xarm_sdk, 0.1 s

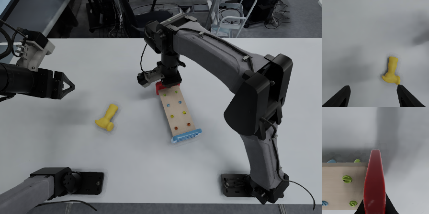R 368 -20 88, 3 0 -100, 96 29 2, 16. L 272 304 228, 45 -8 -89, -16 -99 1, 71. Camera 60 2 563, 40 1 -92, 1 -100 -1
right.set_servo_cartesian([367.7, -20.4, 88.3, 178.6, 0.3, 106.6])
right.set_gripper_position(149)
left.set_servo_cartesian([272.1, 304.0, 227.5, 179.6, -27.2, -8.9])
left.set_gripper_position(652)

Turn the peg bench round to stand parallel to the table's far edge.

right.set_servo_cartesian([350.8, -17.3, 95.3, 180.8, 0.6, 113.9])
right.set_gripper_position(0)
left.set_servo_cartesian([278.4, 290.7, 208.3, 180.6, -29.7, -10.7])
left.set_gripper_position(647)
